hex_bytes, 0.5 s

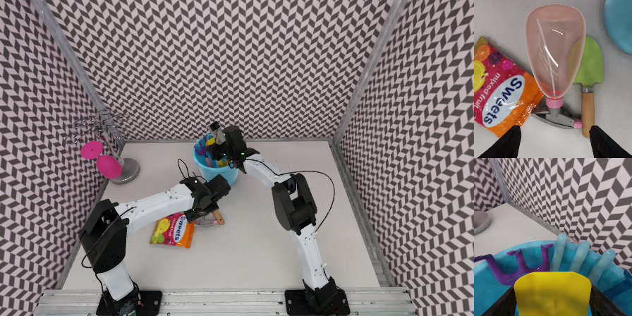R -111 694 661, -60 42 68, 74 -1 67, 70. L -154 775 395, -21 92 34, 86 1 51, 70. Camera 881, -1 77 64, 100 1 0

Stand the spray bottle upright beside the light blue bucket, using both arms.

82F8077D48017F780221279E80BB087FC8017FC3EF
